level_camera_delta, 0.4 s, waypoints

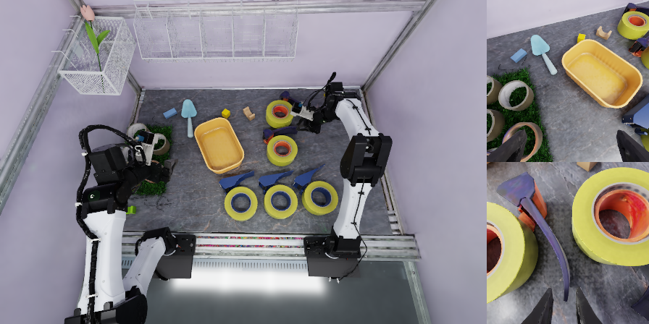R 218 784 480, -58 81 12, 25 4 97, 22. L -283 619 270, 27 66 70, 94 -2 -35, 90. Camera 851, -3 93 38, 100 3 0

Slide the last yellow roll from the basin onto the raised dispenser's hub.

R511440486502499498540 L499498501501500500501
